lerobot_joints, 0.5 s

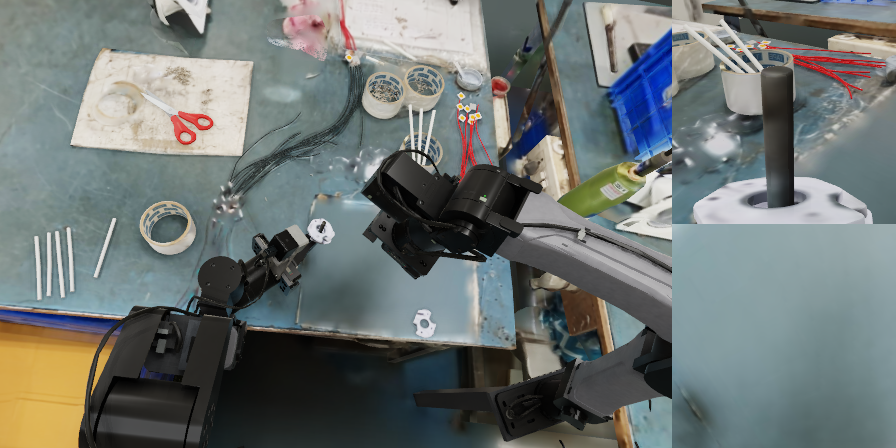R joints 42 104 95 -67 8 93, 304 -61 147, 24 5 -97, -76 -61 -22, 56. L joints -21 119 36 80 45 7, 356 44 92, 39 -92 -5, -92 -39 -8, 7. Camera 128 152 744, 35 -22 -91, -26 -96 13
{"right_j1.pos": 41.7, "right_j2.pos": 104.4, "right_j3.pos": 95.0, "right_j4.pos": -67.3, "right_j5.pos": 7.6, "right_j6.pos": 92.8, "right_grip.pos": 61, "left_j1.pos": -21.5, "left_j2.pos": 119.2, "left_j3.pos": 36.2, "left_j4.pos": 79.7, "left_j5.pos": 44.9, "left_j6.pos": 6.7, "left_grip.pos": 7}

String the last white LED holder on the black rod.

{"right_j1.pos": 42.7, "right_j2.pos": 82.9, "right_j3.pos": 68.3, "right_j4.pos": -56.0, "right_j5.pos": 2.4, "right_j6.pos": 86.1, "right_grip.pos": 61, "left_j1.pos": -21.5, "left_j2.pos": 119.2, "left_j3.pos": 36.2, "left_j4.pos": 79.7, "left_j5.pos": 44.9, "left_j6.pos": 6.7, "left_grip.pos": 0}
